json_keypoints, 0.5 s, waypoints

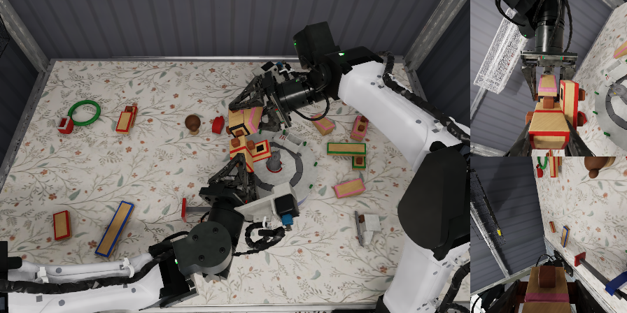R 379 -20 210, -8 90 -44, -13 -44 -89, 53. L 258 -23 228, 96 -30 2, -13 -45 -88, 31. Camera 3 4 709, 49 -2 -87, -1 -100 2
{"right": {"points": [389.0, -127.4, 263.0, 383.6, -3.7, 242.9, 374.2, -36.3, 178.0]}, "left": {"points": [143.1, 12.8, 226.3, 254.6, -34.2, 205.8, 261.0, -11.1, 250.6]}}

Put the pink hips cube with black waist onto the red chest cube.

{"right": {"points": [380.4, -126.4, 265.9, 372.1, -12.3, 226.4, 368.6, -26.9, 198.1]}, "left": {"points": [142.8, 13.5, 225.7, 256.1, -26.7, 218.7, 258.6, -17.8, 236.4]}}
